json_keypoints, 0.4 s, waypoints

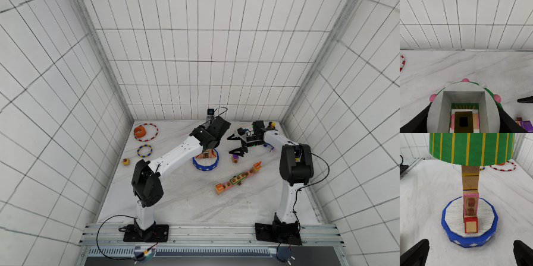R 410 -111 155, 0 95 -32, 100 -1 -1, 91. L 417 19 283, 84 5 -54, 4 -100 -4, 52. Camera -129 61 893, 65 0 -76, 0 -100 0
{"right": {"points": [409.4, -225.0, 192.8, 354.2, -110.8, 155.1, 465.6, -111.7, 154.0]}, "left": {"points": [316.4, 12.7, 348.1, 418.2, -17.0, 281.5, 415.7, 54.6, 284.4]}}

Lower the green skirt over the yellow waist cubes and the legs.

{"right": {"points": [409.4, -225.0, 192.9, 354.0, -110.8, 155.1, 465.8, -111.6, 154.1]}, "left": {"points": [308.7, 16.2, 355.4, 413.5, 8.7, 295.4, 411.3, 39.2, 295.5]}}
